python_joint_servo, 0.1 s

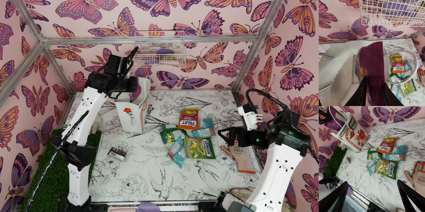R joints -34 66 83 -90 -49 -35, 223 -303 315, 59 52 -62, 30 -85 -42, 94. L joints -26 120 144 -69 -1 -18, 475 86 328, 64 -29 -71, -20 -96 21, 24. Camera -112 -30 898, 63 -1 -78, -2 -100 0
right.servo_j([-0.588, 1.151, 1.452, -1.565, -0.856, -0.603])
right.gripper.move(0.094)
left.servo_j([-0.450, 2.101, 2.517, -1.202, -0.014, -0.311])
left.gripper.move(0.024)

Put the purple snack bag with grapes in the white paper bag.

left.servo_j([-0.428, 2.161, 2.530, -1.244, 0.030, -0.238])
left.gripper.move(0.019)
